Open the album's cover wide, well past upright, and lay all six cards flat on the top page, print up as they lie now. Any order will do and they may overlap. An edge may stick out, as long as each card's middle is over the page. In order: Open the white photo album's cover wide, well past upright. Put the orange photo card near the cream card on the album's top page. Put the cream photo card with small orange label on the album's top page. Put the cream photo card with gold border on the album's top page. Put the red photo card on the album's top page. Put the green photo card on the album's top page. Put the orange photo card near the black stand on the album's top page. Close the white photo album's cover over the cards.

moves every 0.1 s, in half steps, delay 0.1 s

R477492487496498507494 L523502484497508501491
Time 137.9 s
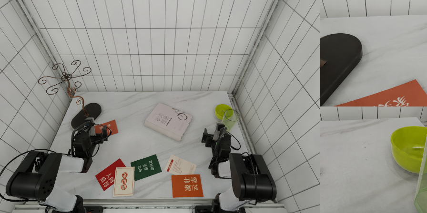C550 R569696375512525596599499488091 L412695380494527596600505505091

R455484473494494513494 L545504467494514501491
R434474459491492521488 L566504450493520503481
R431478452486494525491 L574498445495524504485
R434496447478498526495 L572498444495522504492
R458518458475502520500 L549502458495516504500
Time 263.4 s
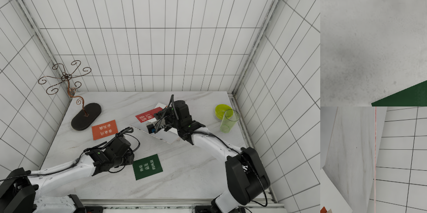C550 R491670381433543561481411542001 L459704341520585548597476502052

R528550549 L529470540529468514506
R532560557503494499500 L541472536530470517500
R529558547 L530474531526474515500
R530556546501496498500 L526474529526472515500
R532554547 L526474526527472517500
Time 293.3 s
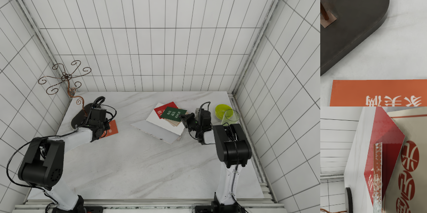C550 R525702402440534573530593481009 L411701390469567568593506536031

R511514498479504455512 L507494519507502493500
R523502491480502451507 L507494519507502493500
R546494477477502447508 L508492517507502493500
R556496469474502448505 L509490515506502494500
R550504468477502459500 L507490512505502496500
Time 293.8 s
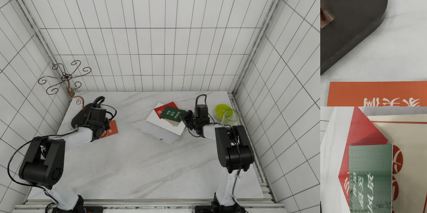C550 R527703402451555568551581472023 L412701391471567568593504536031

R544502469480502465500 L505492508
R537498472483502472500 L503496507
R537488479486502474500 L503496507
R534478484493502478500 L503496507
R531474489496502481500 L503496507
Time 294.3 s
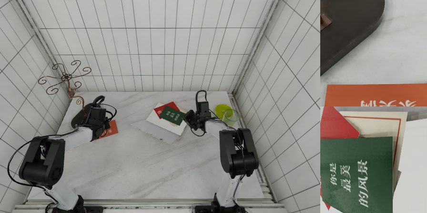C550 R532702398461570560565567464025 L412701392471567569593503536031

R528478490496504483500 L501496506
R524478492495504485500 L502496504
R523476494497504486500 L502496504
R522474495497502486500 L502496504
R518478498500502488500 L502496504
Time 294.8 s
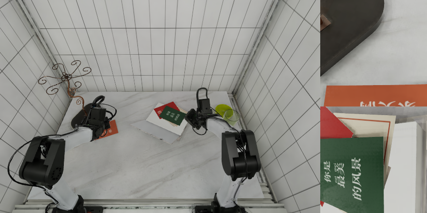C550 R535700396466575557569561461025 L412701392472566569593503535031

R517482499501502491500 L502496504
R514486500502504494500 L502496504
R513486502503504495500 L502496504
R512484503503504495500
R511484505505504496500
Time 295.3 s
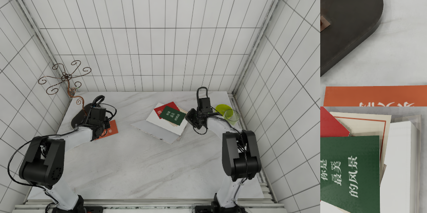C550 R536699395467577555571559461025 L412700392472566569594503535031

R511484505505504496500
R511482505505504496500
R511482505505504496500
R511482505505504496500
R511482505505504496500
R511482505505504496500
R511484505505502496500
R507490504
R503496502
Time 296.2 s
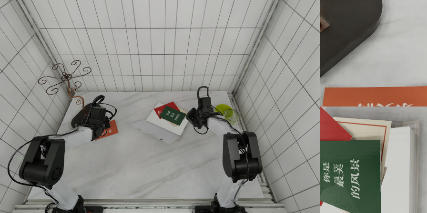C550 R537697395469576557571559461025 L412700393472566570594502535031

hold
hold
R500500500500500500506 L495514516
R500500500500500500506 L486528532
L479544551503498499500
L476552559
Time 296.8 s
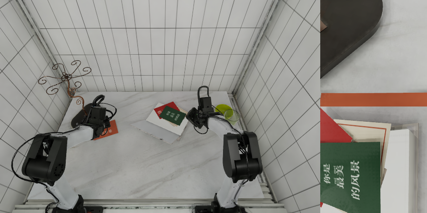C550 R537697395469576557571558461030 L411703396472566569593502536031

L481540555
L487534549506502502500
L492530542508504503500
L496528528505504503500
L497528515502504504500
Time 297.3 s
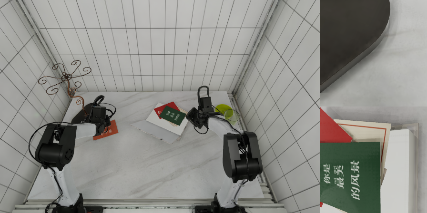C550 R537697395469576557571558461030 L407714405471566569592500539031

L498522506
L501518503
L500528493496504502500
L500542481489504502500
L500548471485504505500
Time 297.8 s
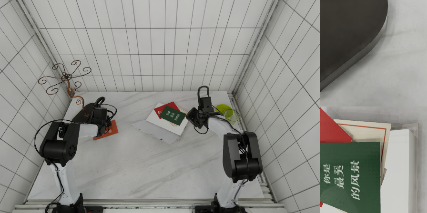C550 R537697395469576557571558461030 L407717407471565571592499538031

L501554462481504504500
L506556454481506504500
L510556444479506503500
L516556432476506504500
L522558419473506504500
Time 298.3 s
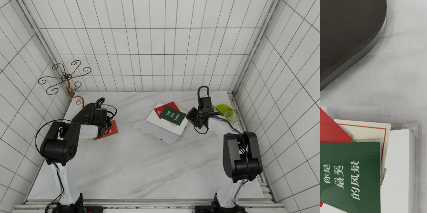C550 R537697395469576557571558461030 L407718407471563573592498538031

L530558403471506505500
L534556393472506503500
L535556391472504503500
L532554392473504501500
L531552394473502501500
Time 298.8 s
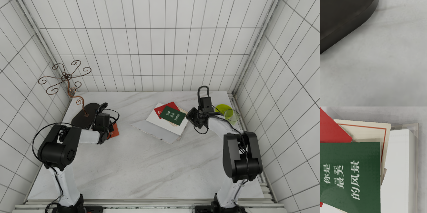C550 R537697395469576557571558461030 L412718398471562573593500537031

L529552393473502501500
L529552393475502502500
L528550392475502502500
L525550392475502502500
L524548394475502502500
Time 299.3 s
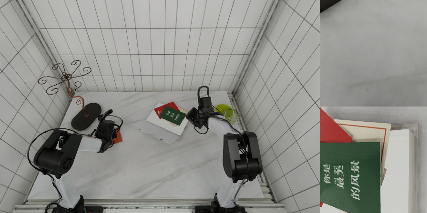C550 R537697395469576557571558461030 L419717387472562574593499536031

L522548393473502504500
L522548393475502505500
L519546393475500505500
L517546394475500505500
L514546394475500505500
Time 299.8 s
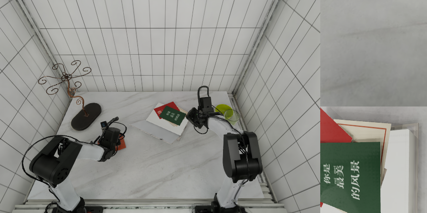C550 R537697395469576557571558461030 L426717377473562574594498535031

L512544393475500505500
L512544393476500508500
L509544394476500508500
L507542395476500508500
L503542397476498508500
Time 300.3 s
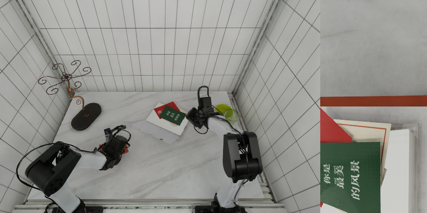C550 R537697395469576557571558461030 L433717366474562574594497535031

L503540397477498509500
L500540397477498509500
L497538398477498509500
L494538399479498510500
L493538400479498510500
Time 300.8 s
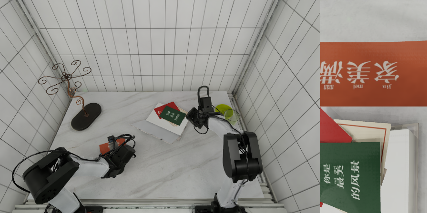C550 R537697395469576557571558461030 L440717355475562574594496535031

L492536399479498510500
L490534402479496510500
L488532404479496510500
L490530410481494511500
L489530411481496511500
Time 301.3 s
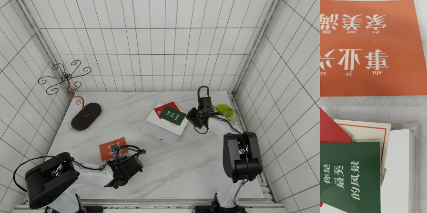C550 R537697395469576557571558461030 L447717344477562575594494534031

L480520428482494512500
L473510442482494512500
L463492462486494515500
L461480475487496516500
L462468485493498514500
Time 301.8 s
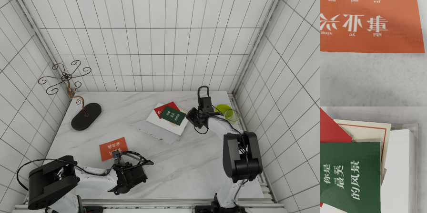C550 R537697395469576557571558461030 L449717336475565572593495537031

L468462494497500512500
L470466495498500513500
L469472496497500515500
L470476495499502516500
L472474496499502516500
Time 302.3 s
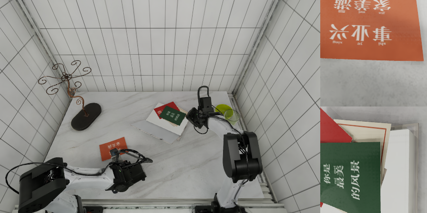C550 R537697395469576557571558461030 L448712336475566571592494538031

L472474496499502516500
L472472499499502516500
L472476499499502516500
L473482497499502516500
L474488495499502516500
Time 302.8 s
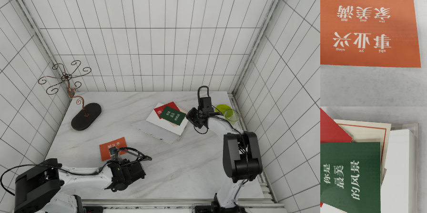C550 R537697395469576557571558461030 L448709336475566571592494538031

L474488495500502514500
L474490495500502514500
L474490495500502514500
L474490495500502514500
L474488495500502514500
L474488495500502514500
L477490495500502514500
L479492496501502513500
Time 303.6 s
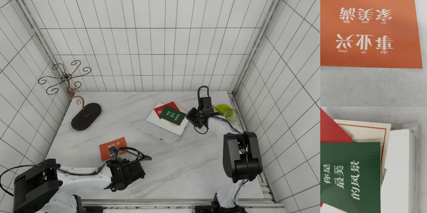C550 R537697395469576557571558461030 L447709336474566571592496538031

L481492497501502513500
L481492497502502511500
L481492497502502511500
L481492497502502511500
L481492497502502511500
L481494497502502511500
L481494497502502511500
L482496495501500510500
L482498495501500510500
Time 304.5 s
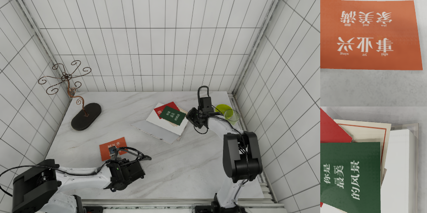C550 R537697395469576557571558461030 L447708336474565571593496537031

L482498495499500509500
L483498496499500509500
L484498495499500509500
L484498495500500507500
L486498496500500507500
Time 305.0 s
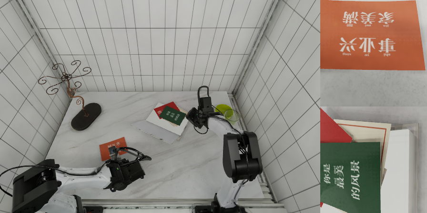C550 R537697395469576557571558461030 L446708336473565571593498537031

L486498496500500507500
L486498496500500507500
R486492481496492495500 L474498521498500506500
R472482463493484493500 L463500545498502506500
R459472445489476488500 L454502568497502505500
R449466436487470487500 L462506573493508503500
R444468428484468487500 L473506575492512502500
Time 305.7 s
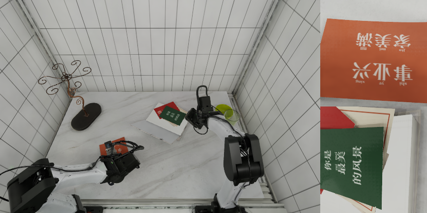C550 R534694391468578554575555464030 L439707344468565569591500542031

R463486440485476490500 L488506554493514500500
R465492437483476489500 L492508557491516499500
R463490433483474486500 L488510562491516499500
R452480423481470485500 L480510578491512499500
R462480437486476488500 L492506564494512498500
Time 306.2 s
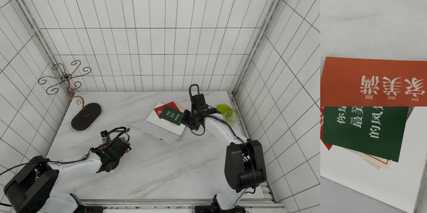C550 R525688381465584543584548473030 L431708357468567567591502542031

R466478435484474487500 L501506565496514495500
R468480429484474485500 L498510565496514495500
R456476421482468484500 L491516573496512495500
R453470415481466481500 L493520562498510496500
R457468412481466481500 L504522548501512496500
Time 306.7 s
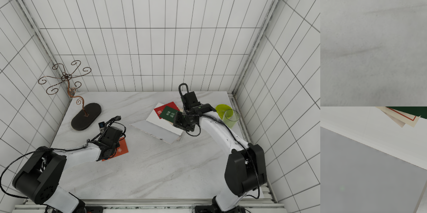C550 R516681370465588532590541486030 L425710369469570564591503541031

R461468413481468481500 L509524537501510496500
R480488432482478484500 L512516529501508496500
R480490432482476484500 L512514522503506495500
R478490428481474481500 L513512516503506495500
R465486422481470478500 L511518512503506495500
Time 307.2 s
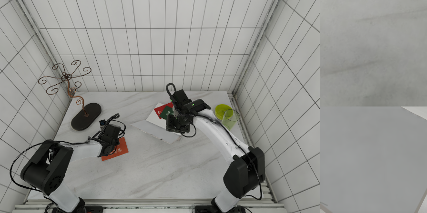C550 R508673358467592521594534501030 L425714373471571564592503538031

R457504415479464477500 L510526507501504496500
R461530413477464473500 L508528503
R474546423477470473500 L506528499
R473552428478468471500 L504532491494504498500
R470554433483468472500 L503538485491506499500
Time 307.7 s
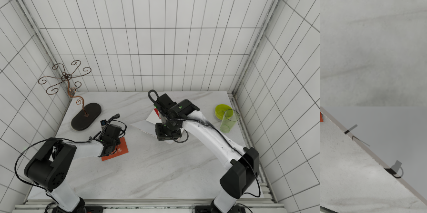C550 R498670344473596509595525520030 L425716375472570565593502538031

R471552438485468476500 L502540482489506498500
R469554437485468476500 L504544476487506498500
R471554438486468474500 L504546472486506500500
R481550449486476477500 L508546462484506499500
R490540465489484481500 L510548452483506501500
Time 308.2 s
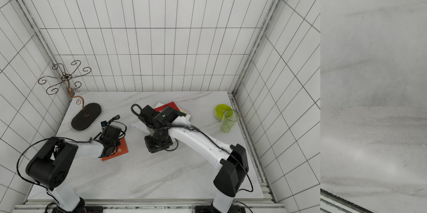C550 R490676333482598499591517539030 L425718374473571565593502537031

R504526483493492486500 L514548442481506500500
R508522491493496488500 L518548433480508501500
R510520492493498488500 L520546425478508500500
R508520491492498490500 L520546422478506500500
R508520491492498490500 L518544421477506499500
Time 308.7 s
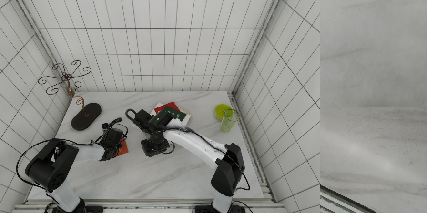C550 R489678331484599498589515542030 L428718371473569567593501536031

R508520491492498490500 L515544422477504499500
R508520491492498490500 L514544421478504500500
R508520491492498490500 L512542422478504500500
R507520493492498490500 L512542422478502500500
R504514493495498492500 L511542424478502500500
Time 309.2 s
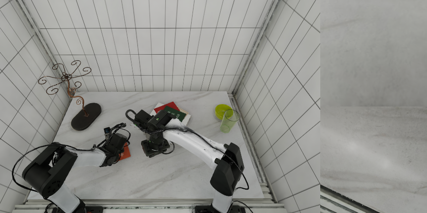C550 R489679330486599497589514543030 L432718365474569568594501535031

R503508495 L510542423478502500500
L508542422478502500500
L508540422477502502500
L507540423478502500500
L506540425480502501500
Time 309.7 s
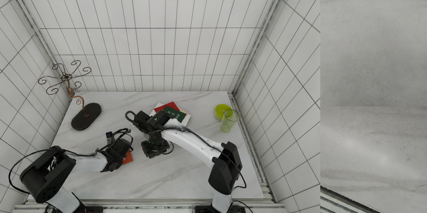C550 R490680330488599495590513543030 L436717358474569568594500535031

L504540424480500501500
L504538424480500501500
L503538426480500501500
L501538425478500500500
L502538427478500500500
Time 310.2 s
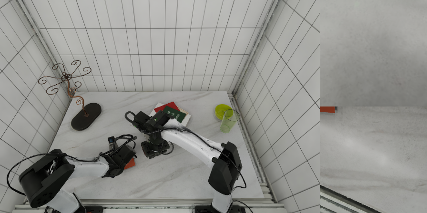C550 R490680330489599495589512543030 L440717352475569568594500535031

L502538427480500501500
L502538427480500501500
L502536427480500501500
L499536428478498500500
L499536428478498500500
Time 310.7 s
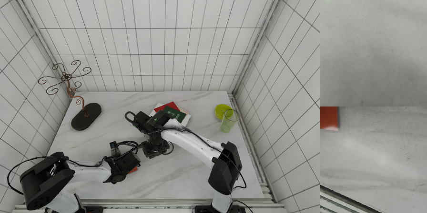C550 R490680330489599495589512543030 L443717345475568569594500535031

L501536429478498500500
L501534432478498500500
L501532436478498500500
L495512453481498500500
L490494467484496502500
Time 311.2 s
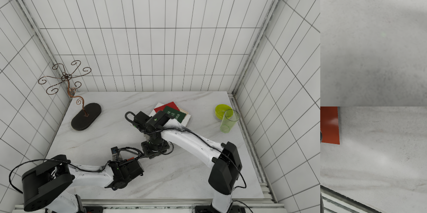C550 R490681330489599495589512543030 L446717338475568569594499535031

L488494475486498500500
L488482485492498502500
L490476493
L491470499499498502500
L494472501
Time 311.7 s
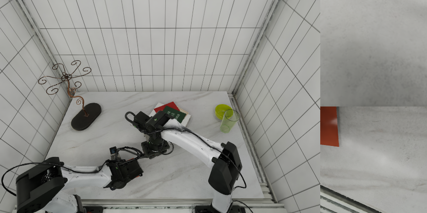C550 R490681330489599495589512543030 L445714336475571566594500535031

L490478501
L490480501
L490482501
L493482500499500504500
L493482500
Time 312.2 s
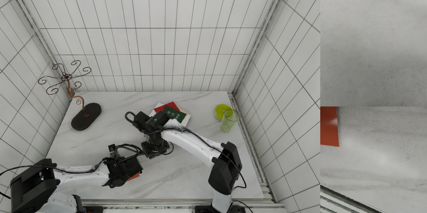C550 R490681330489599495589512543030 L445710337475571566593499537031

L493484500
L493486500
L493490500
L493494500
L494494498
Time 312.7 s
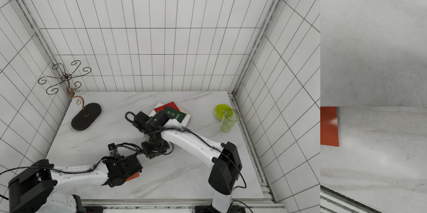C550 R490681330489599495589512543030 L445709338475571566593499537031

L494494498
L494494498
L496494499
L496494499
L496494499
L496494499
L496494499
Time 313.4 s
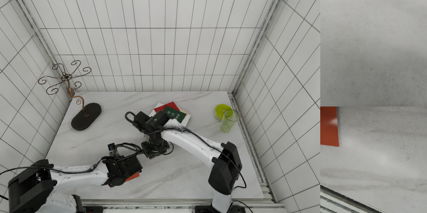C550 R490681330489599495589512543030 L445708337474571565593500537031

L497494501
L497496501
L497496501
L497496501
L497496501
L497496501
L497496501
L497496501
hold
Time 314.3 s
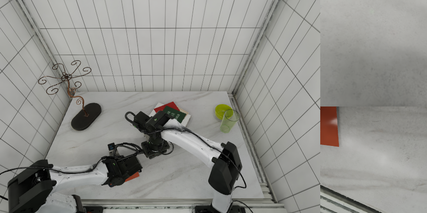C550 R490681330489599495589512543030 L445708337474571565593500536031

hold
hold
hold
R476512501 L490496493497504493495
R451526502 L483494486494510487495
R427538505 L473496475488514478491
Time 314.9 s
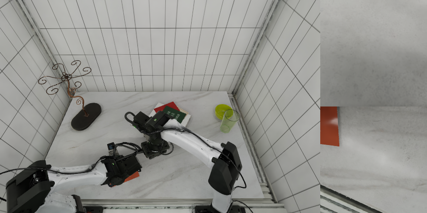C550 R489681329489599495589512544030 L444706338475571566593499536028

R411548511 L471508467481520478494
R407546518501506503500 L477514466478524476500
R429530518502508504500 L492520471479522484500
R430528516504508505500 L492520464476526478494
R426528514504506505500 L487520458471532471494
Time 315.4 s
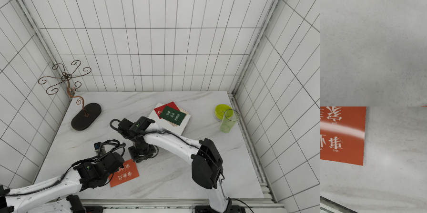C550 R475689329491599493588511545030 L436702334490576564594486530020

R440524511502506504500 L478518453468536465492
R460522510 L491516451467542459495
R482512510502506501500 L508522448464550460495
R487504513501506503500 L515524443463554457500
R488502511 L524520441464558453500
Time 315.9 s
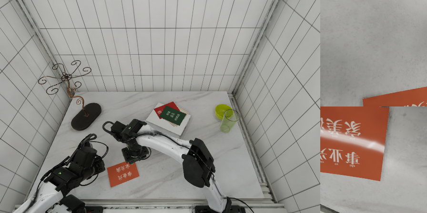C550 R468693329490599494589511545030 L427700331513583555591469525009

R486502510 L530508443470560447500
R488504511 L535496446473560442500
R488504511 L538480453480560439500
R488504511 L539470459485556438500
R488504511 L538466463492550442500
